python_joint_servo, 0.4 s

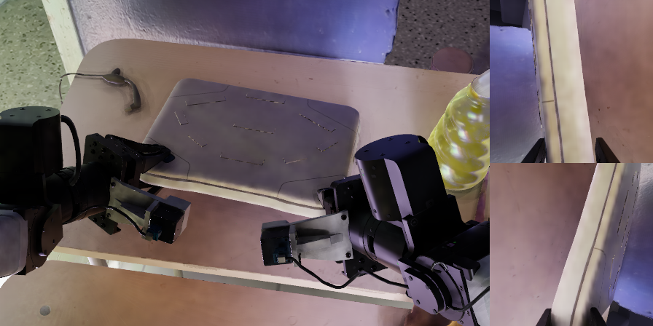R joints 40 81 40 0 1 -79, 299 -14 72, 59 46 -66, 62 26 74, 32. L joints 7 74 22 17 36 103, 327 199 57, 73 -51 -46, -47 13 -87, 43. Camera -116 -1 706, 58 12 -80, 19 -98 -1
right.servo_j([0.694, 1.413, 0.702, -0.008, 0.022, -1.378])
right.gripper.move(0.032)
left.servo_j([0.118, 1.286, 0.386, 0.290, 0.630, 1.797])
left.gripper.move(0.043)

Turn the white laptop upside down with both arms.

right.servo_j([0.690, 1.409, 0.698, 0.007, 0.015, -1.386])
right.gripper.move(0.000)
left.servo_j([0.105, 1.286, 0.381, 0.328, 0.596, 1.773])
left.gripper.move(0.033)
